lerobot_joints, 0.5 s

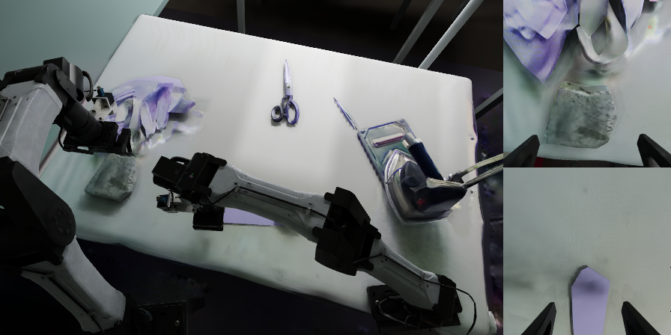R joints 62 148 137 -77 -2 -21, 237 136 27, -2 5 -100, 99 -13 -2, 65. L joints 10 121 105 -75 0 19, 399 379 92, -1 0 -100, -16 -99 1, 94. Camera 68 54 701, 39 -3 -92, -9 -100 0
{"right_j1.pos": 61.7, "right_j2.pos": 148.3, "right_j3.pos": 136.9, "right_j4.pos": -76.6, "right_j5.pos": -1.9, "right_j6.pos": -21.4, "right_grip.pos": 68, "left_j1.pos": 9.9, "left_j2.pos": 121.3, "left_j3.pos": 104.9, "left_j4.pos": -74.6, "left_j5.pos": 0.2, "left_j6.pos": 18.9, "left_grip.pos": 99}

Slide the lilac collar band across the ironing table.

{"right_j1.pos": 61.9, "right_j2.pos": 148.6, "right_j3.pos": 134.1, "right_j4.pos": -74.7, "right_j5.pos": -0.7, "right_j6.pos": -20.4, "right_grip.pos": 64, "left_j1.pos": 9.9, "left_j2.pos": 121.3, "left_j3.pos": 104.9, "left_j4.pos": -74.6, "left_j5.pos": 0.2, "left_j6.pos": 18.9, "left_grip.pos": 100}
